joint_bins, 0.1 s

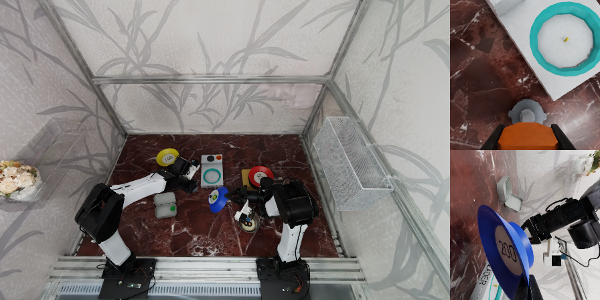R joints 12 109 25 67 -73 -105, 273 -87 103, 9 99 -8, 3 8 100, 3. L joints -31 102 63 -23 -1 -1, 356 93 58, 40 -23 -89, -50 -87 -1, 43. Camera -107 -85 905, 63 1 -78, 1 -100 -1

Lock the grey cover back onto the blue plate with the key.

128 128 128 128 128 128 0 128 128 127 129 128 128 0
